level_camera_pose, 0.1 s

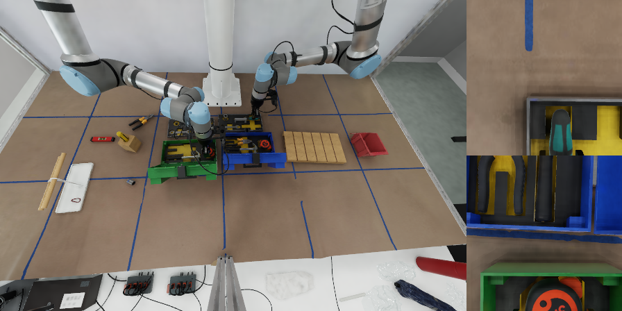R -101 759 383, 0 100 0, 9 0 -100, 68. L 166 764 630, 0 100 0, 6 0 -100, 31. Camera 807, 5 91 42, 100 -5 0
R475690346500600500509500400068 L541691408500600500506500400031

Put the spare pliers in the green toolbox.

R472679348500600500500500400067 L556683405500600500506500400031
